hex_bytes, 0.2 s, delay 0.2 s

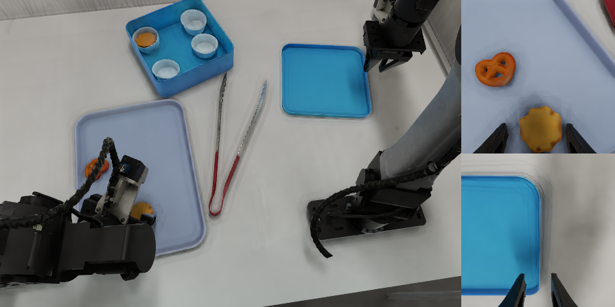R 296 540 430, -1 100 0, 100 1 -5, 28. L -166 568 133, 18 86 49, 93 2 -38, 61. Camera 597, 0 92 40, 100 0 0

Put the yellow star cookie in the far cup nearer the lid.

800800800800800800B1B7EB7F9820800800800572
